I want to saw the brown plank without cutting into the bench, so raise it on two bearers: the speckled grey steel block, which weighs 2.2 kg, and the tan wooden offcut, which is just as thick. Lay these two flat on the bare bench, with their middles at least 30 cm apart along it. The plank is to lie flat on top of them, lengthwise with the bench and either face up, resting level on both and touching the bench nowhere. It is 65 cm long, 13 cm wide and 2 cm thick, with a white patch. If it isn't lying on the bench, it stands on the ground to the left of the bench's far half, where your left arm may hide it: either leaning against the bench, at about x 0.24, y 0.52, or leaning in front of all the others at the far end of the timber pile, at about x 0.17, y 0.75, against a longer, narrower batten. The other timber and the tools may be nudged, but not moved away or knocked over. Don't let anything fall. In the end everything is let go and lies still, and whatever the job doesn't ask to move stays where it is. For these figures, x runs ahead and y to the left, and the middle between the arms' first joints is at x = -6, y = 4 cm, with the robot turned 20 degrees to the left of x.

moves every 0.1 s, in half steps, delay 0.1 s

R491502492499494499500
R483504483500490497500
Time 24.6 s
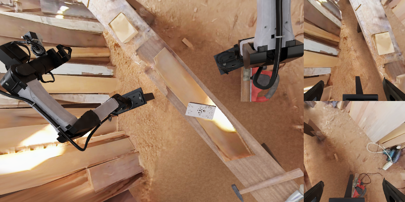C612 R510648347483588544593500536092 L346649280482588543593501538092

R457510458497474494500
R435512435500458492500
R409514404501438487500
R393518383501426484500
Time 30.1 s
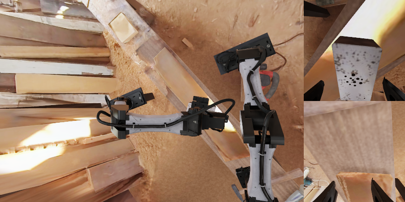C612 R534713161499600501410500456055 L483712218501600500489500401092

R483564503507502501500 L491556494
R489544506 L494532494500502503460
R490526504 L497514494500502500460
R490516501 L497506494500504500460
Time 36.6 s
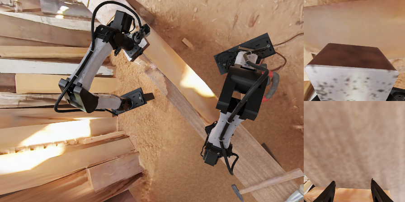C612 R503724201501600504410502457054 L405706291498600498564500424062

R482498513 L457474584511486494490
R483498511 L466472571513490496490
R484498510500500506500 L464472571511488497490
R486498509 L461474571511488497490
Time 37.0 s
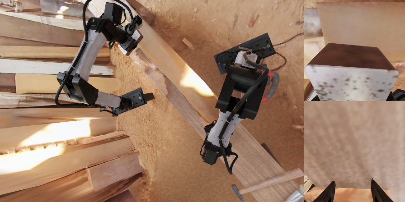C612 R502724201501600504410502457054 L397706299499600497571499430062

R487498507 L454476584511484497490
R489498506503500506500 L465474569514488497490
R497498492499500504500 L462474569513488499490
R506496475494500503500 L458476571513490499490
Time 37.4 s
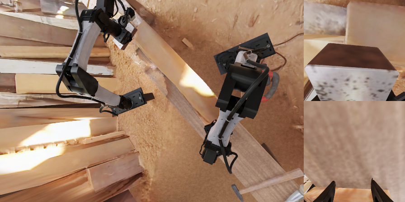C612 R502724202501600503410502457054 L390707307499600496577498436062

R513496465493500501500 L455480579513488499490
R525486452492498500500 L449492582513488499490
R532478436489500497500 L447498579513490499490
R529476436489500497500 L464492560511494500490
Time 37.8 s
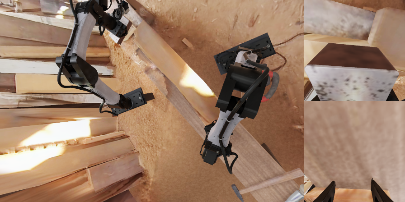C612 R503723200501600502410502457054 L382710316499600495582498442062

R521456453493500499500 L478498545511498500490
R517438472499502499500 L487504538511500500490
R517446469 L496492538513502499490
R511442466492500503500 L499492533513502499490
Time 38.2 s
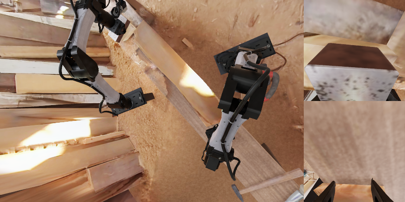C612 R504719198501600504410503457054 L377716319499600493583497445062

R507438476492500503500 L499496524513500499490
R503434475490500504500 L499502518510500499490
R500432472487500504500 L500506511507500499490
R500442469484500504500 L500506508507500499490
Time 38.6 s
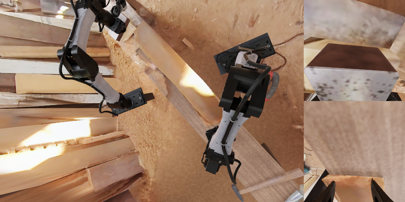C612 R505714199502600508410505457054 L377716321499600495583498444062

R498448473486500506500 L501508507506500497490
R497454477487500504500 L501508507506500497490
R496452479487500504500 L501510504
R496452479487498504500 L501512504
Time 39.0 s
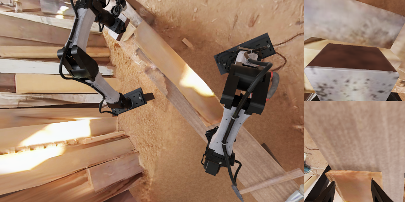C612 R505711200502600508410505457054 L377716321499600495583498444062

R493452479487500504500 L503512503
R489452480487500504500 L503512503
R490456479487498504500 L503514503
R493460476486498506500 L503512503
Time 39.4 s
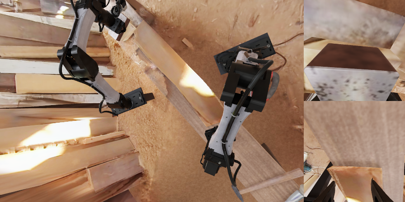C612 R504708201502600508409505458054 L377716321499600495583498444062

R497464472486498506500 L503512503
R497466472487498504500 L503514503
R498468473487498504500 L503514503
R498468473487498504500 L503512503
R498468473487498504500 L503514503
R498468473487498504500 L503514503
R498468473487498504500 L503512503
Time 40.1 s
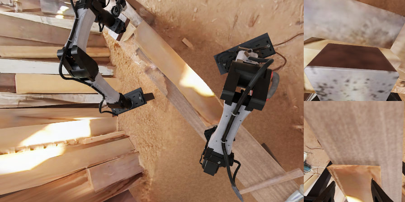C612 R504707201501600508409504458054 L377716321499600495583498444062

R500474477489498503500 L503514503
R501484487493498501500 L503512503
R503494494 L503514503
R501498496 L503514503
